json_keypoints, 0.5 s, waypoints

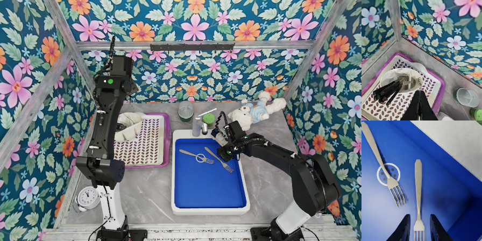R 344 -125 74, 33 27 -91, 63 -78 0, 27. L 499 308 346, 69 28 -67, 51 -84 17, 2. Camera -109 70 892, 63 0 -78, -1 -100 -1
{"right": {"points": [304.7, -157.0, 182.2, 329.5, -106.7, 73.6, 359.1, -143.1, 73.7]}, "left": {"points": [417.2, 274.9, 426.7, 505.0, 298.6, 347.6, 493.8, 317.2, 343.8]}}

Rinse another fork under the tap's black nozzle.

{"right": {"points": [304.6, -155.7, 180.1, 327.4, -105.4, 70.9, 357.8, -142.1, 70.8]}, "left": {"points": [416.2, 275.5, 424.9, 503.9, 300.0, 346.2, 493.9, 317.0, 342.8]}}
